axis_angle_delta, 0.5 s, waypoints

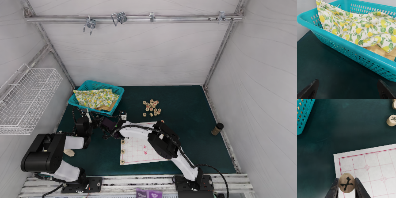R 315 100 62, 62 -1 -79, -8 -100 -5, 25. L 376 330 79, 88 21 -42, 24 -97 1, 93. Camera -127 -52 872, 64 -1 -77, -2 -100 0

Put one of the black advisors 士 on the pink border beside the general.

right position: -4.3 1.3 0.4; rotation: 0.51 -0.86 -0.05 2.6; gripper: 2.0
left position: 0.0 0.0 0.0
